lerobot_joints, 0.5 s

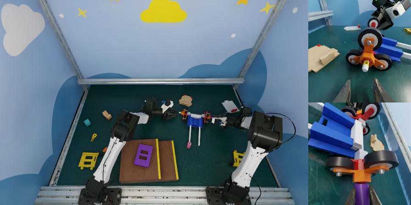R joints -22 121 62 -1 -62 -108, 437 -328 39, 56 72 -41, 69 -13 71, 20. L joints -27 155 104 33 60 15, 482 -93 26, 5 -98 -17, -100 -5 3, 33. Camera -126 36 892, 63 1 -78, 0 -100 -1
{"right_j1.pos": -21.6, "right_j2.pos": 121.4, "right_j3.pos": 62.3, "right_j4.pos": -0.9, "right_j5.pos": -61.8, "right_j6.pos": -107.6, "right_grip.pos": 22, "left_j1.pos": -26.6, "left_j2.pos": 154.9, "left_j3.pos": 103.5, "left_j4.pos": 32.6, "left_j5.pos": 59.7, "left_j6.pos": 14.8, "left_grip.pos": 36}

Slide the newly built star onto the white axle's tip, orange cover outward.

{"right_j1.pos": -21.6, "right_j2.pos": 121.4, "right_j3.pos": 62.3, "right_j4.pos": -0.9, "right_j5.pos": -61.8, "right_j6.pos": -107.6, "right_grip.pos": 0, "left_j1.pos": -26.9, "left_j2.pos": 152.3, "left_j3.pos": 101.6, "left_j4.pos": 31.1, "left_j5.pos": 58.0, "left_j6.pos": 16.8, "left_grip.pos": 36}
